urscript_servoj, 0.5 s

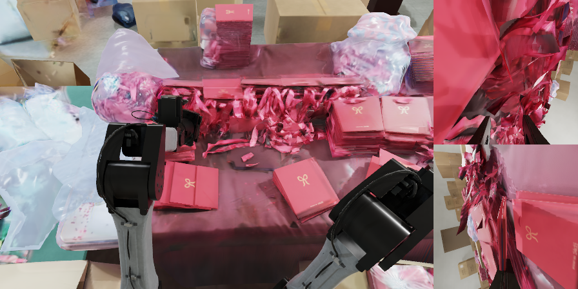R joints -58 104 48 28 -14 83, 286 -529 109, 65 -61 -45, -32 31 -89, 2. L joints -6 121 74 11 18 -78, 551 29 85, 74 -39 -55, 49 -25 84, 36. Camera -114 1 749, 65 -3 -76, -5 -100 0
servoj([-1.0181, 1.8116, 0.8354, 0.4954, -0.2438, 1.4570]) # right
rq_move(249) # right
servoj([-0.1067, 2.1148, 1.2997, 0.2004, 0.3117, -1.3676]) # left
rq_move(155) # left

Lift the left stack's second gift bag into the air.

servoj([-0.9993, 1.8737, 0.7291, 0.6148, -0.2327, 1.4593]) # right
rq_move(207) # right
servoj([-0.0848, 2.1164, 1.3042, 0.1967, 0.3154, -1.3649]) # left
rq_move(60) # left
